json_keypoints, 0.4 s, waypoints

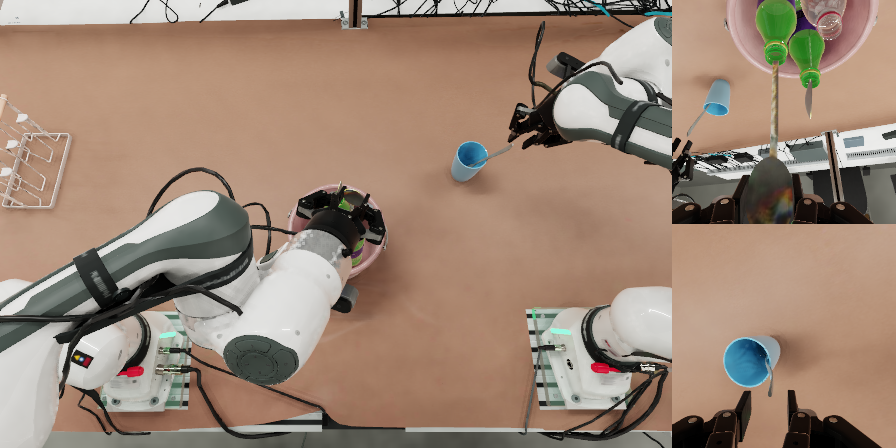R 413 -353 227, 9 21 -97, -38 -90 -22, 34. L 207 27 408, 72 -29 -63, 37 93 1, 38. Camera -47 49 1027, 32 1 -95, -1 -100 -2
{"right": {"points": [402.6, -377.4, 343.5, 423.5, -328.5, 232.6, 402.8, -376.8, 220.5]}, "left": {"points": [120.6, 61.0, 483.4, 218.0, 53.6, 408.0, 196.4, -0.2, 407.5]}}

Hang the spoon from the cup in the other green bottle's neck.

{"right": {"points": [407.2, -370.1, 310.3, 428.5, -321.3, 199.5, 407.9, -369.3, 187.3]}, "left": {"points": [121.1, 61.0, 457.7, 211.2, 36.2, 381.8, 203.8, 17.6, 381.6]}}
